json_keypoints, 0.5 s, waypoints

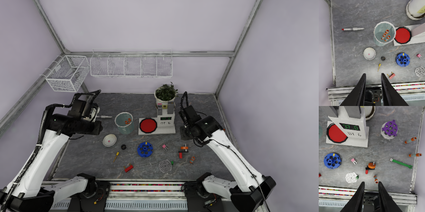R 225 -215 240, 43 1 -90, 13 -99 6, 31. L 239 255 264, 46 -4 -89, -9 -100 0, 31. Camera -132 -64 886, 64 0 -77, 0 -100 0
{"right": {"points": [173.2, -215.6, 348.4, 221.8, -189.8, 238.8, 228.6, -240.1, 241.8]}, "left": {"points": [184.5, 260.1, 370.9, 237.0, 230.0, 264.3, 241.4, 280.3, 264.2]}}

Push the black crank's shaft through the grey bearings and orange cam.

{"right": {"points": [65.3, -177.7, 115.7, 171.9, -172.0, 55.6, 168.4, -220.8, 65.5]}, "left": {"points": [184.4, 260.1, 370.8, 237.0, 230.5, 264.2, 241.4, 279.9, 264.2]}}
